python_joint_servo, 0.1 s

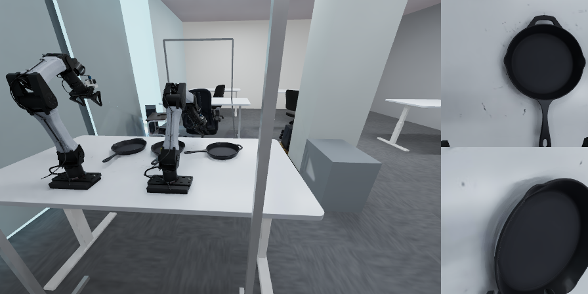R joints -2 120 100 -65 30 2, 418 -335 118, 6 -50 -86, -13 -86 49, 36. L joints 14 76 98 -83 7 12, 275 279 328, 49 0 -87, 0 -100 0, 94. Camera -650 -505 487, 92 6 -40, 7 -100 0
right.servo_j([-0.043, 2.087, 1.738, -1.126, 0.526, 0.039])
right.gripper.move(0.036)
left.servo_j([0.247, 1.335, 1.719, -1.456, 0.122, 0.210])
left.gripper.move(0.094)

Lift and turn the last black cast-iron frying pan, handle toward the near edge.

right.servo_j([-0.071, 2.136, 1.769, -1.257, 0.410, 0.103])
left.gripper.move(0.095)
